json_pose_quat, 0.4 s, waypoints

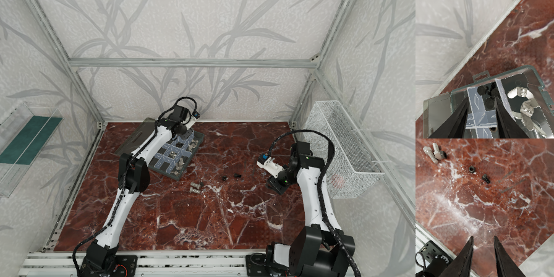R 258 -311 154, 27 27 -93, 69 -72 -1, 31. L 613 52 79, 63 -17 -76, -64 -68 -37, 40. Camera -118 -62 888, 64 0 -77, 0 -100 0
{"right": {"position": [0.258, -0.311, 0.154], "rotation": [0.074, -0.910, -0.367, -0.177], "gripper": 0.031}, "left": {"position": [0.613, 0.052, 0.079], "rotation": [0.057, -0.850, 0.397, -0.342], "gripper": 0.040}}

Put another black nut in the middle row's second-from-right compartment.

{"right": {"position": [0.259, -0.311, 0.153], "rotation": [0.074, -0.910, -0.368, -0.177]}, "left": {"position": [0.554, 0.017, 0.129], "rotation": [0.043, -0.857, 0.396, -0.328], "gripper": 0.039}}
